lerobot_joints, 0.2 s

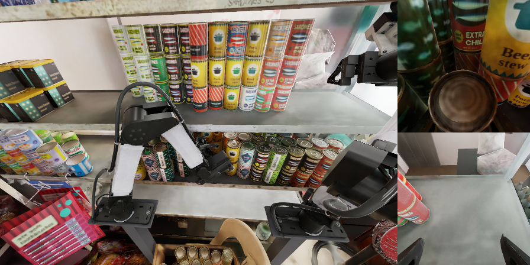R joints -43 59 103 -87 -34 -26, 193 -360 424, 83 0 -56, -1 -100 -1, 92. L joints -67 116 48 4 -72 -61, 282 62 53, 93 25 -26, 26 -97 -2, 52. Camera -245 5 570, 79 8 -60, 8 -100 -4
{"right_j1.pos": -42.8, "right_j2.pos": 59.0, "right_j3.pos": 102.6, "right_j4.pos": -86.6, "right_j5.pos": -34.1, "right_j6.pos": -26.3, "right_grip.pos": 100, "left_j1.pos": -66.8, "left_j2.pos": 116.3, "left_j3.pos": 48.5, "left_j4.pos": 3.7, "left_j5.pos": -72.3, "left_j6.pos": -61.0, "left_grip.pos": 57}

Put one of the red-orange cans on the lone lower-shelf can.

{"right_j1.pos": -42.8, "right_j2.pos": 59.0, "right_j3.pos": 102.6, "right_j4.pos": -86.6, "right_j5.pos": -34.1, "right_j6.pos": -26.3, "right_grip.pos": 100, "left_j1.pos": -66.8, "left_j2.pos": 116.3, "left_j3.pos": 49.1, "left_j4.pos": 3.5, "left_j5.pos": -71.9, "left_j6.pos": -60.9, "left_grip.pos": 43}
